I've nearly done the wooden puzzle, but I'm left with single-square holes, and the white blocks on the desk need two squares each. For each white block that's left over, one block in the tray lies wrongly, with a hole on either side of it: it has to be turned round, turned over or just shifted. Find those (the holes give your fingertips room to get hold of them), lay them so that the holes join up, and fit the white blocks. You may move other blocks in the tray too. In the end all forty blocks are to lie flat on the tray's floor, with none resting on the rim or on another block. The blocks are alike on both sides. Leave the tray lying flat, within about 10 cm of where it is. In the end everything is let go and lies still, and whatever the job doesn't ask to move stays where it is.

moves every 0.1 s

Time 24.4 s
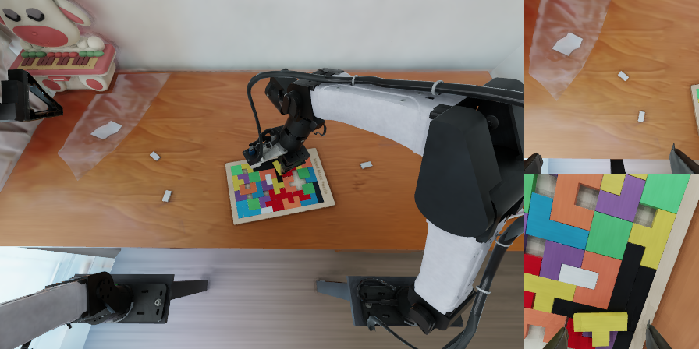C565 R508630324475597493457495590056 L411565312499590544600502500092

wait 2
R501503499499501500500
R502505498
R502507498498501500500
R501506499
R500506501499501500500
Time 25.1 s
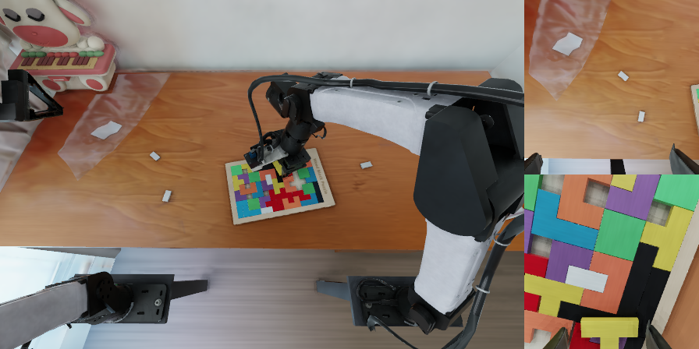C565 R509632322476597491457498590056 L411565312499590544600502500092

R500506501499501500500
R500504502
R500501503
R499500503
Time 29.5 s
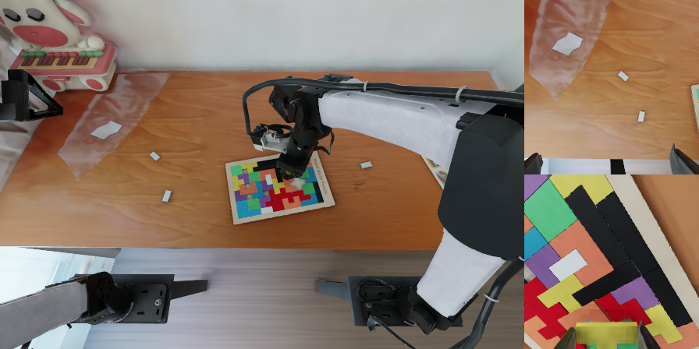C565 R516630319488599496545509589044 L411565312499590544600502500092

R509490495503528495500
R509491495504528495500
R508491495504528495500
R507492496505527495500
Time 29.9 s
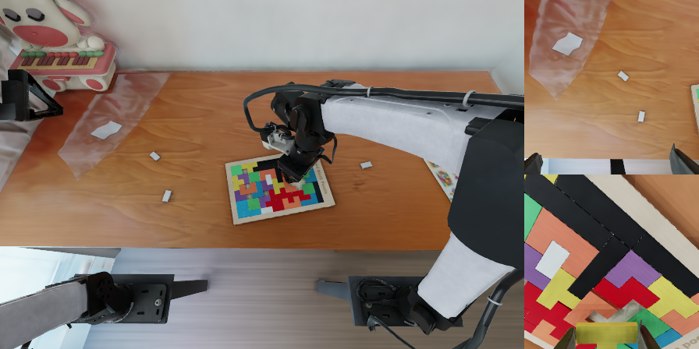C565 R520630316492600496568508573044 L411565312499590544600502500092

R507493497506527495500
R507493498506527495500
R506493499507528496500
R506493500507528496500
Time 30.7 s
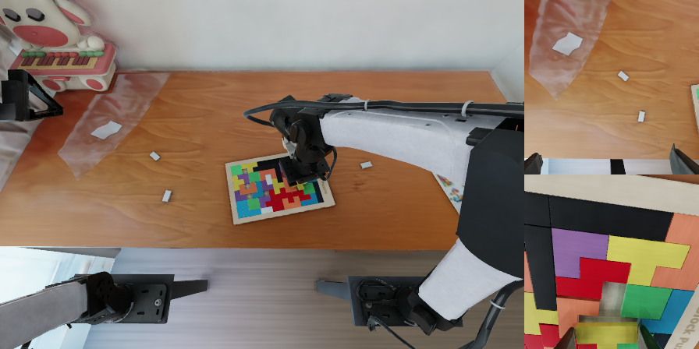C565 R523634313501600500596499527044 L411565312499590544600502500092

R502491504507512498500
R501490504507505498500
R501490503506502499500
R501489503506500499500
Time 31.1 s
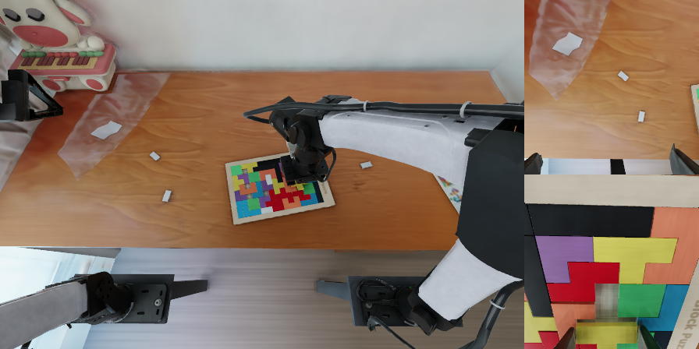C565 R524634313502600501598497519044 L411565312499590544600502500092

R500489503506500499500
R500491503505499499500
R500495502504499499500
R501499501
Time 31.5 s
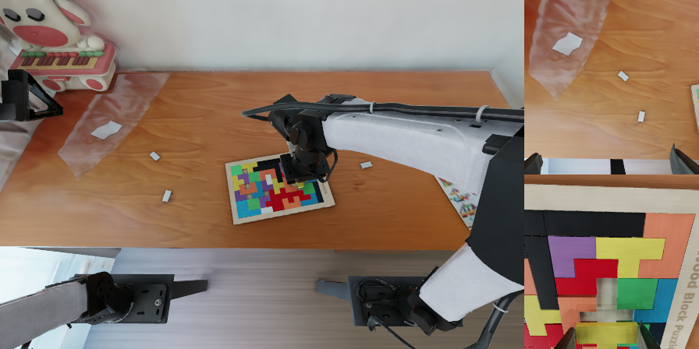C565 R524631314503600506598496519044 L411565312499590544600502500092

hold
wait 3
R500503499499500499500
R500506498498499498500
R500507498498499497500
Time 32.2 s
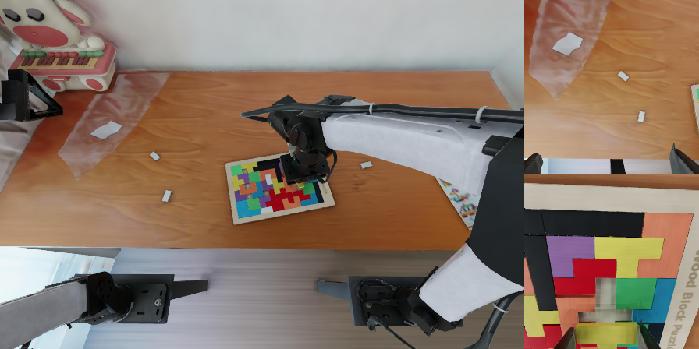C565 R524631314504600507598495520044 L411565312499590544600502500092

R501509498497499497500
R502511498496500497500
R502510499496500497500
R502510499497500497500
R501510500497500498500
R501510499497500498500
R502510498496500498500
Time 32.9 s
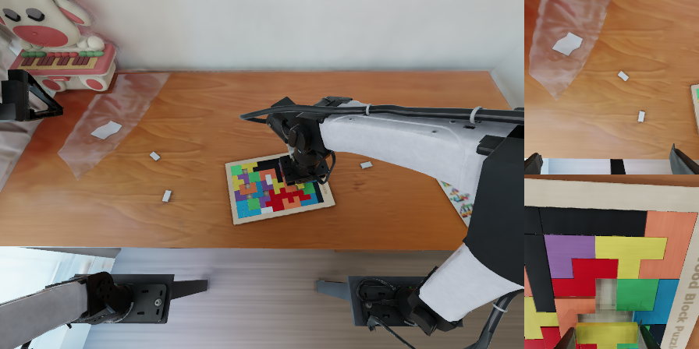C565 R524632313505600506598494520044 L411565312499590544600502500092

R501507499497500498500
R499503501
R498499503
R499500502
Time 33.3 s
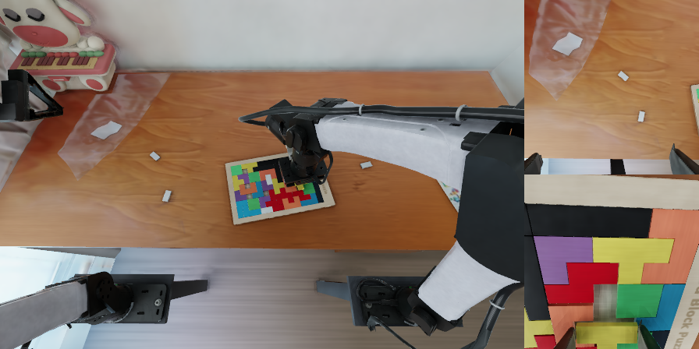C565 R524634313506600504598493520044 L411565312499590544600502500092

hold
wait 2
R499499501
R497500501
R496500501
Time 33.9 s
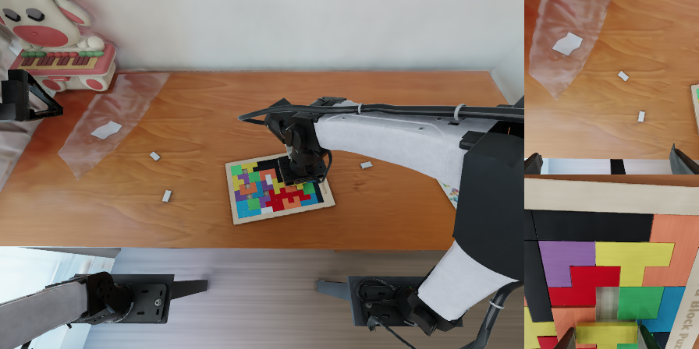C565 R523634314506600504598493520044 L411565312499590544600502500092

R496500500
R497500500
R498500499
R498500498
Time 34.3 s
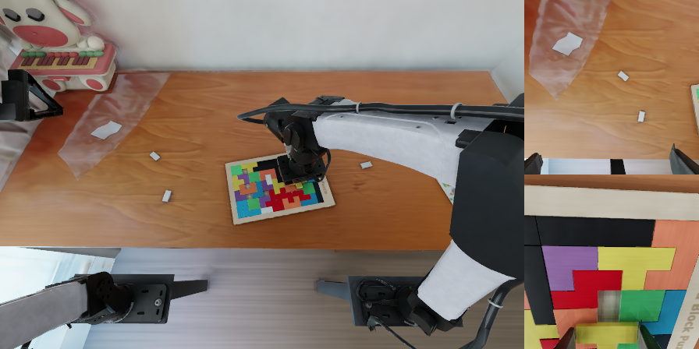C565 R523634314506600504598493521044 L411565312499590544600502500092

R498500498
R498500498
R499500498
hold
hold
hold
hold
R501500499
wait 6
R501500498
R501500498
R501500498
hold
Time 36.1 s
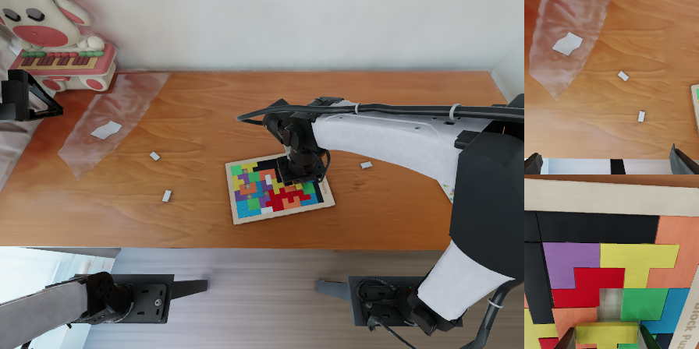C565 R523634314507600504598493521044 L411565312499590544600502500092

hold
hold
hold
R500499501
R500500502
R501500503
R501500503
R501500503
R501500503
R501500502
R500500502
R501500502
R500500502
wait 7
R500498502
R500496502
R499493503501500501500
R498491504502500502500
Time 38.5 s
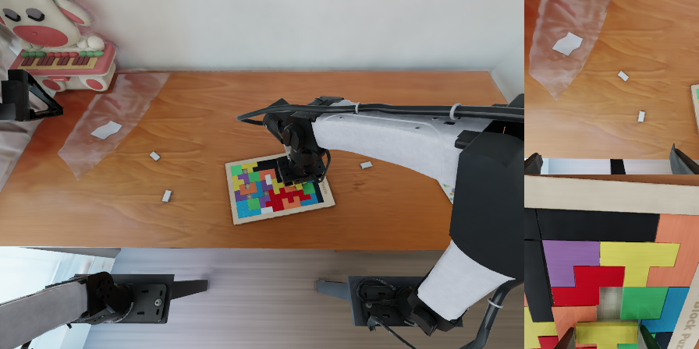C565 R523634313507600503597493521044 L411565312499590544600502500092

R498492503
R498492503
R498492503
R499492503
R499492503
R499492503
R499494503
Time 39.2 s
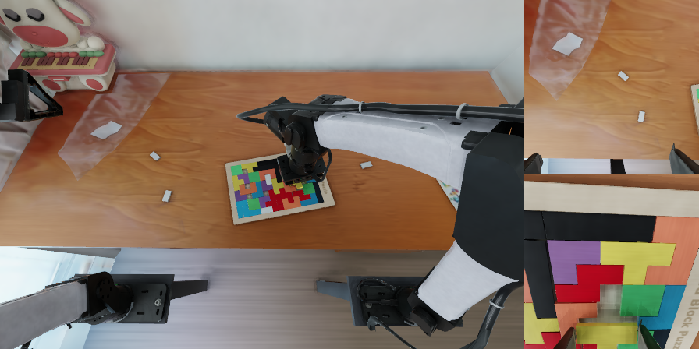C565 R523632314505600504598494521044 L411565312499590544600502500092

R499497502
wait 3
R501501499500502499500
R503503497499503499500
R503503498500503499500
R504505497499503499500
R504507496498503498500
R505507495498503498500
R504507496498503498500
R504507496498502498500
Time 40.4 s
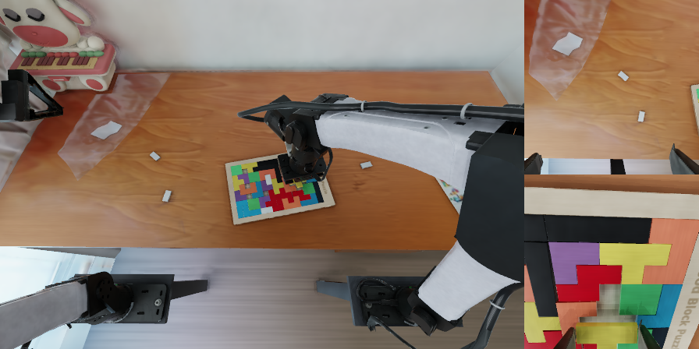C565 R523632314505600505598494520044 L411565312499590544600502500092

R504507496498502498500
R504507496498502498500
R504507496498502498500
R503507496499502498500
R503507496
R504507496
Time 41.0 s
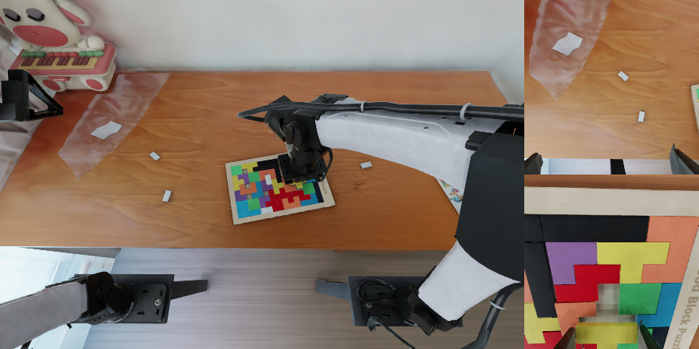C565 R523632314505600504598494518044 L411565312499590544600502500092

R504506496
R503505497
R502504498
R501503499
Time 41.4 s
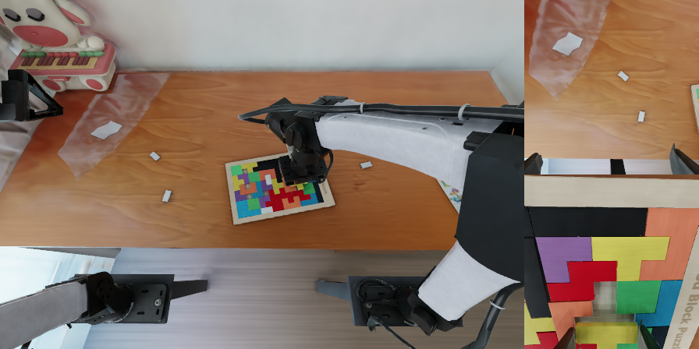C565 R524633313506600503598493518044 L411565312499590544600502500092

R501503500
R501502500
hold
hold
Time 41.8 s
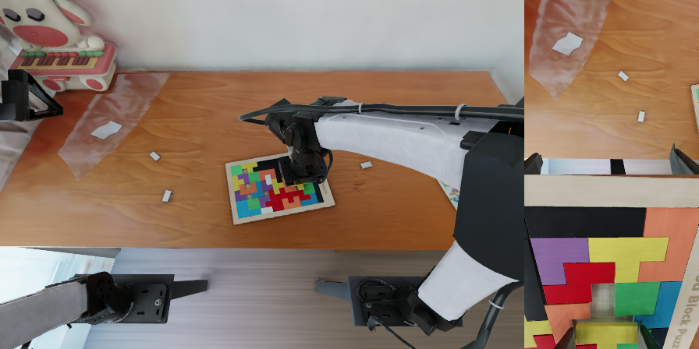C565 R524634313507600503598492518044 L411565312499590544600502500092

hold
R500501500
R500502500
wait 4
R497500501
R495500502
R493500503
R491499504
R492499503
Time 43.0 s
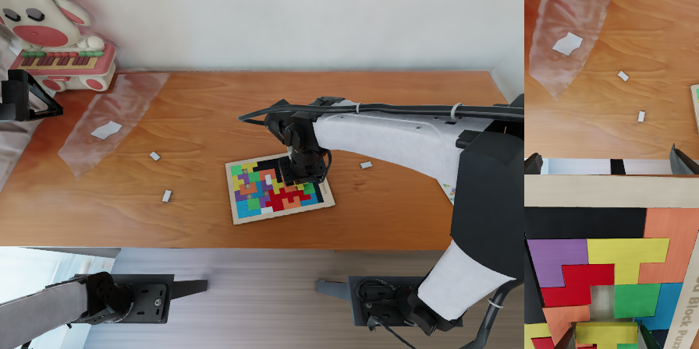C565 R524634313508600503598491518044 L411565312499590544600502500092

R492499503
R493499502
R493499502
R493499502
R493499502
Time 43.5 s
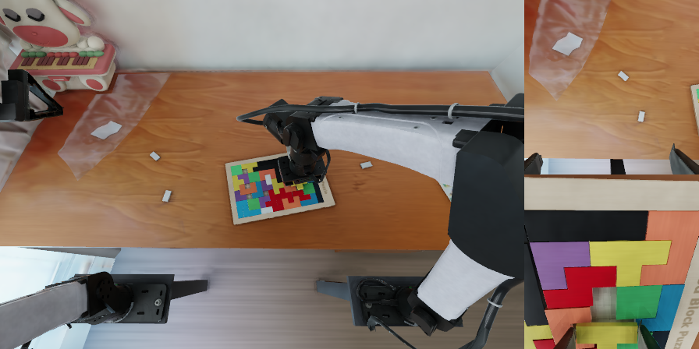C565 R524634314509600503598491518044 L411565312499590544600502500092

R494499502
R495499501
R496498500
R497498500
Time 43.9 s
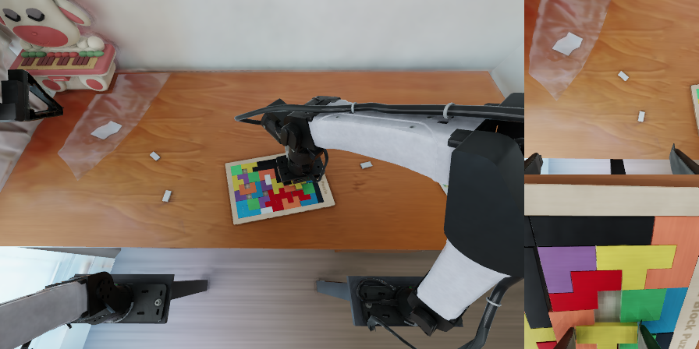C565 R523634314508600503598491518044 L411565312499590544600502500092

R498498500
R498498500
R498499500
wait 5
R500499501
R501499502
R501499502500501501500
R501499503
R502499503
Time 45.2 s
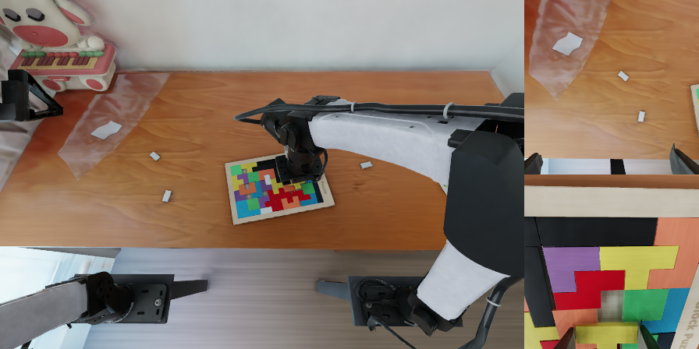C565 R522634314507600503598492518044 L411565312499590544600502500092

R502499503
R502500502
R502500502
R503500501
R502500501
R502500501
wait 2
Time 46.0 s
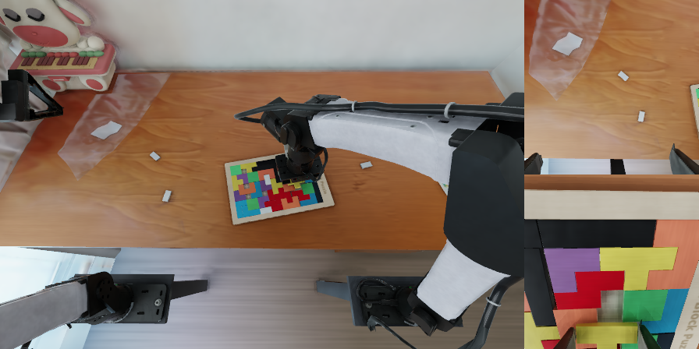C565 R522634314507600503598493517044 L411565312499590544600502500092

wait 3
R500500498
R499500497
R499500497
R499500497
R500500497
R500500497
R500500498
R501500498
R501501498
R501501498
R501500498
R501501498
hold
hold
R501500498
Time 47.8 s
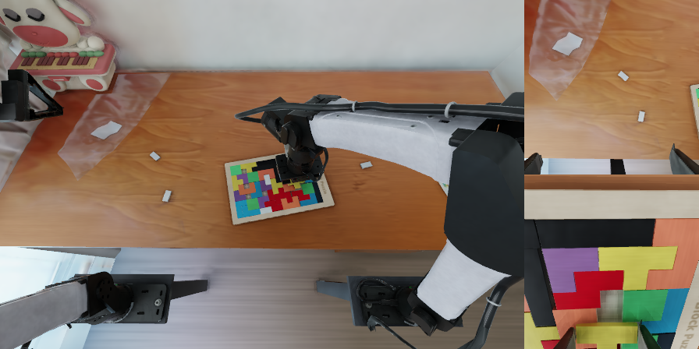C565 R522634314506600503598493517044 L411565312499590544600502500092

R501500498500499499514
R500500499500499499511
R499498501501499500506
R499499501
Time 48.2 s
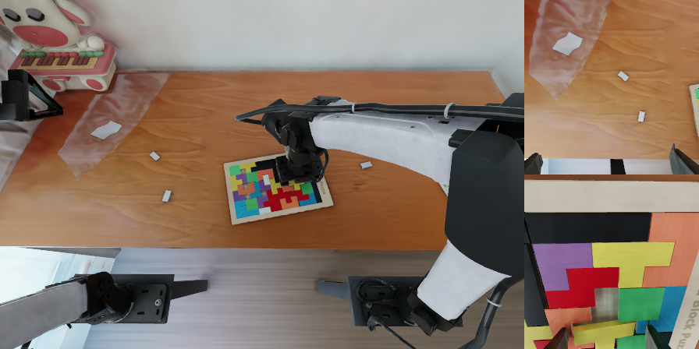C565 R522634313507600503598493517055 L411565312499590544600502500092

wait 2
R499496501
R498494501502500501500
R498490502502500502500
R498487502503500503500
R499484503504500503500
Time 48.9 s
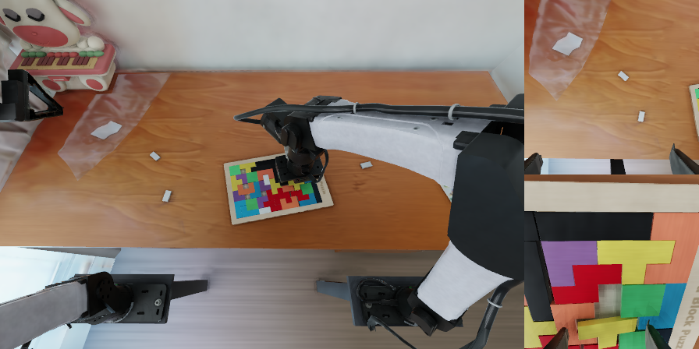C565 R522633313506600504598493517055 L411565312499590544600502500092

R499483503504500504500
R500487503503500503500
R500492502
R500495502
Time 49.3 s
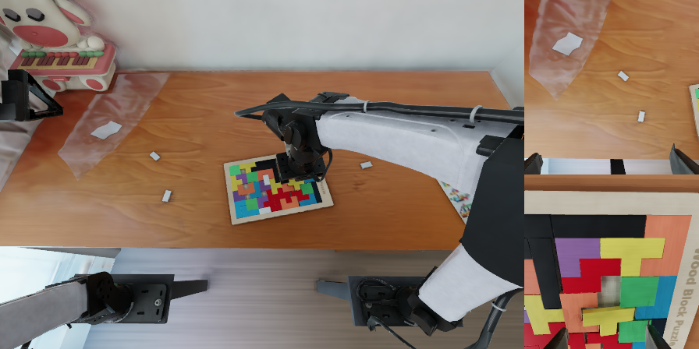C565 R522630314504600506598495517055 L411565312499590544600502500092

R501496502
R501496502
R501496502
R501496501
R500497501
hold
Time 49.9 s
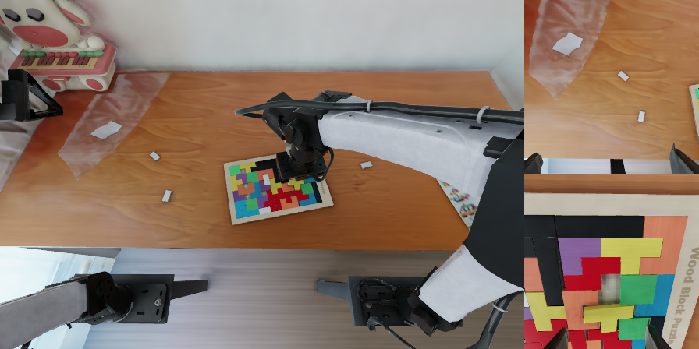C565 R521629314504600507598495517055 L411565312499590544600502500092

hold
hold
R500497497503500501460
R501494493507500503460
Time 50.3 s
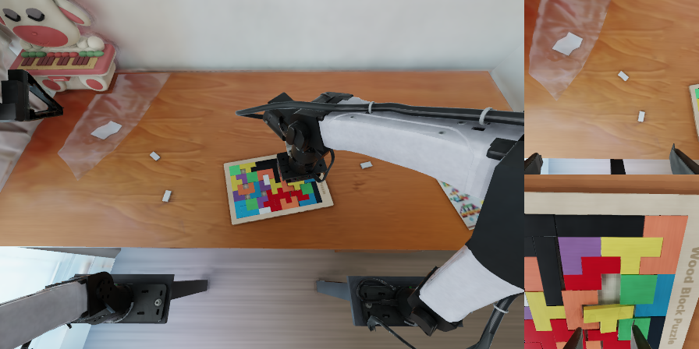C565 R522629314502600509598496518024 L411565312499590544600502500092

R503493489509500504467
R503493485510500504485
R504499485509501502500
R505503486508502501500
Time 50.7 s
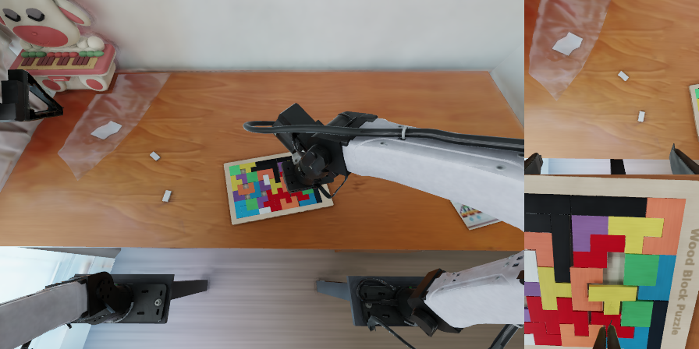C565 R522627309495598519598501520000 L411565312499590544600502500092

R505505489507503500500
R505506493506503500500
R504506496505503500500
R504507497505503500500
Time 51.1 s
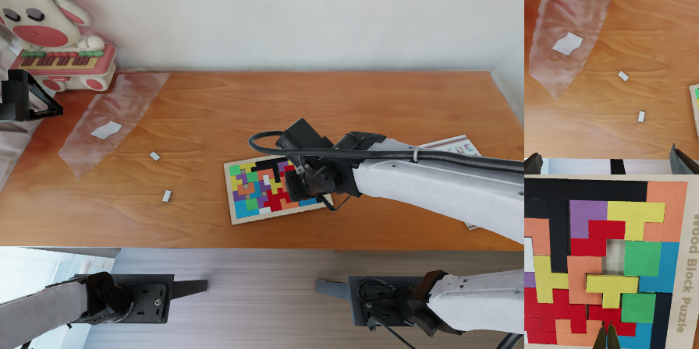C565 R523629306492596525598503520000 L411565312499590544600502500092

R503508496505503501500
R503507497504503500500
R503504498503503499500
R502502500502503499500
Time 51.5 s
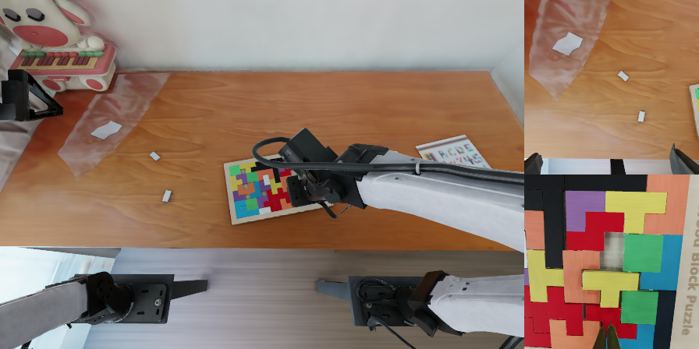C565 R524630305491596528598503519000 L411565312499590544600502500092

R501501501502502499500
hold
hold
hold
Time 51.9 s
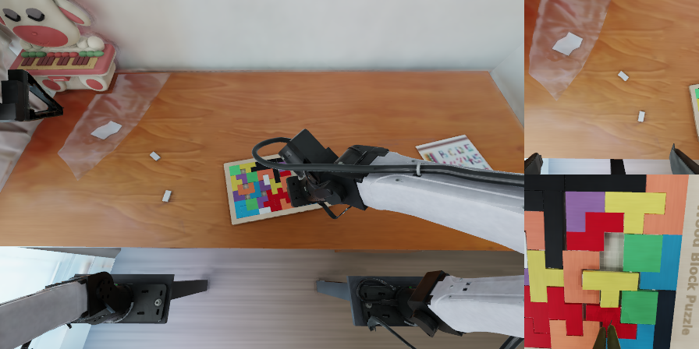C565 R524630305491595529598503519000 L411565312499590544600502500092

hold
hold
hold
hold
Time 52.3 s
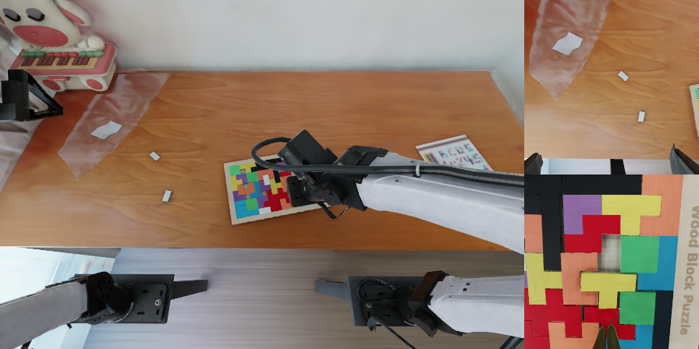C565 R524630305492595530598502518000 L411565312499590544600502500092

hold
R500504499498500498500
R500507498498500497500
R500507499498500497500
R501509499497500497500
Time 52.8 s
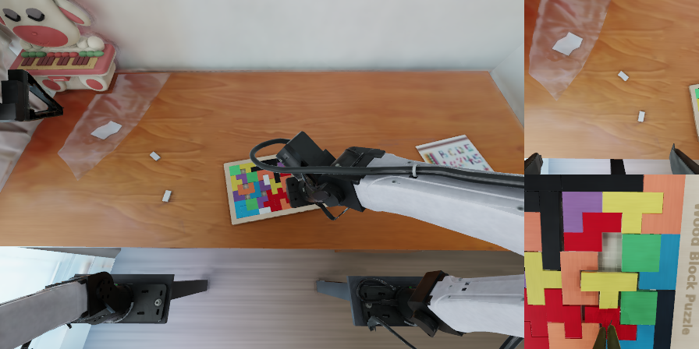C565 R524631305493595530598501518000 L411565312499590544600502500092

R502510499496500497500
R502510498496500497500
R502510499497500497500
R501508499497500498500
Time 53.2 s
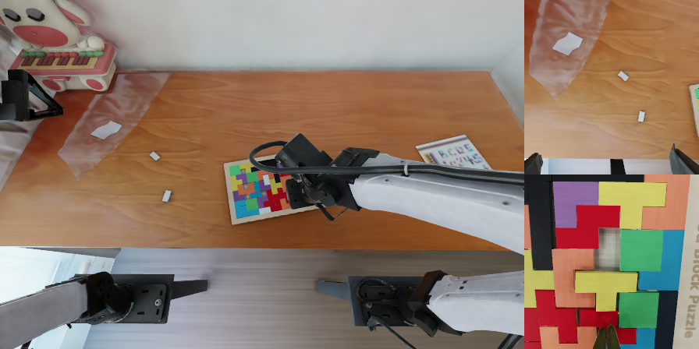C565 R524633304495596528598500518000 L411565312499590544600502500092

R501506499497500498500
R501505500
R500504500
R500504500
R500504500
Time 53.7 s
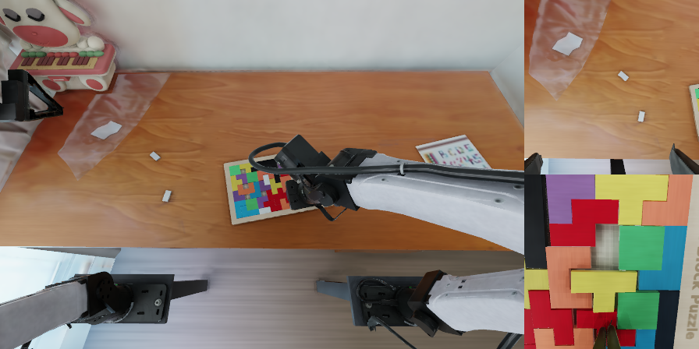C565 R525634304496596527598499518000 L411565312499590544600502500092

R499501501
hold
hold
hold
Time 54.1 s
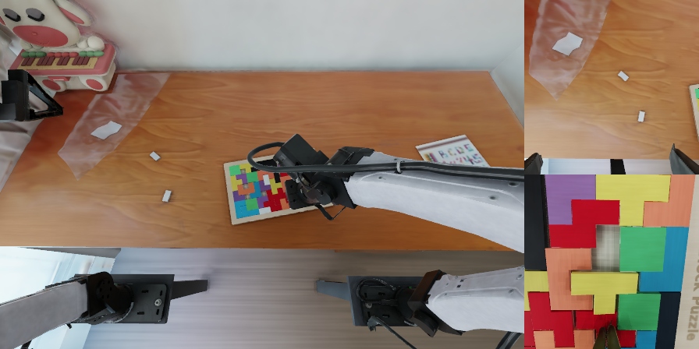C565 R524634304497596526598498518000 L411565312499590544600502500092

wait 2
R500501500
R500501501
R500501502
R500501502
R501501503
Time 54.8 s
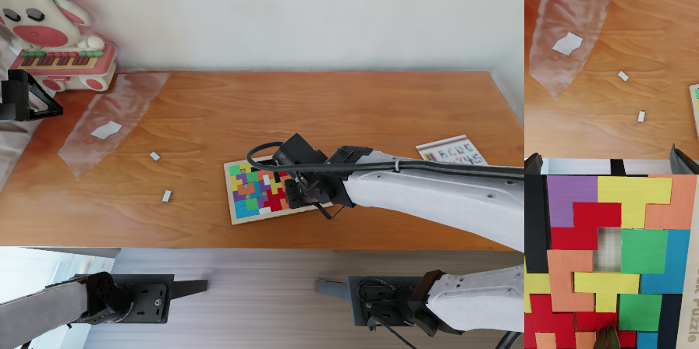C565 R524634304497596526598499518000 L411565312499590544600502500092

R501501503500501500500
R501501503
R502501502
R502501502
R502501502
R502501502
R502501502
R502501501
R502501501
R502501501
R502501501
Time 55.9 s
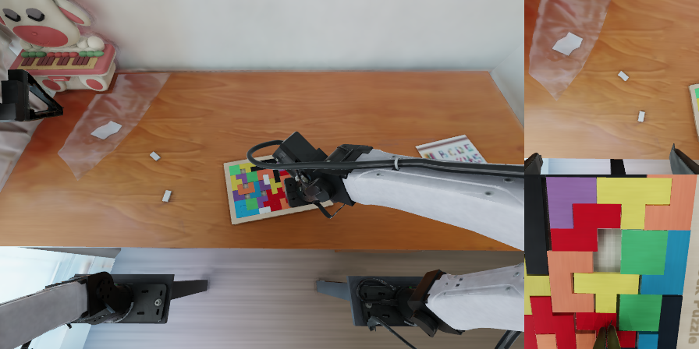C565 R524634305496596526599499517000 L411565312499590544600502500092

R502501500
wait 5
R501495501502500501500
R500489501503500503500
R500485501504500503500
R499481500505499504500
R498481500505499504500
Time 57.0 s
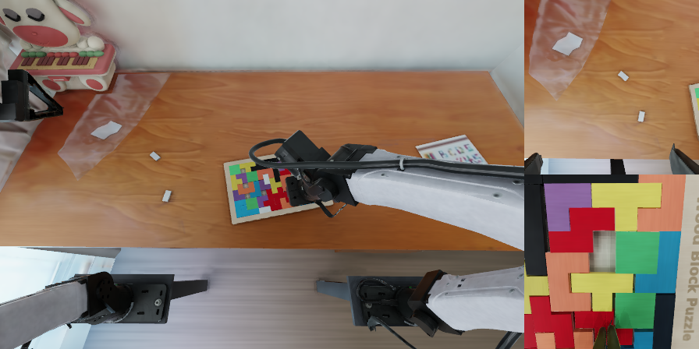C565 R525633306496596528599500516000 L411565312499590544600502500092

R497484500504499504500
R497488499502499503540
R497490498502499503540
R497490499502499503537
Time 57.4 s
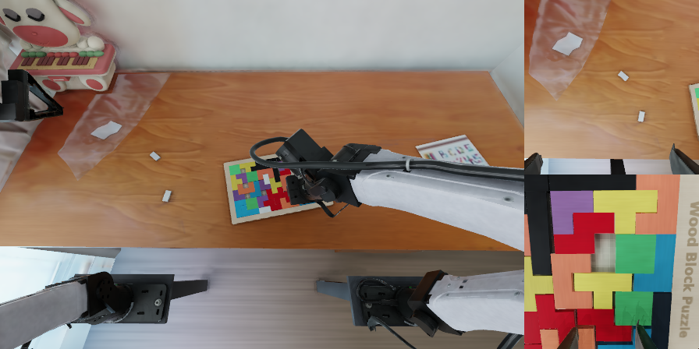C565 R525632306495596529599500516044 L411565312499590544600502500092

R497490498502499503514
R497491499501499503506
R498495498
R498498498
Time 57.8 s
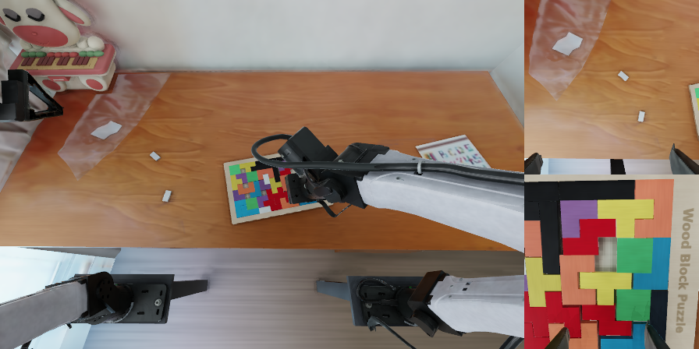C565 R524629306493595531599502516054 L411565312499590544600502500092

R499500498
R499500498
R499500498
hold
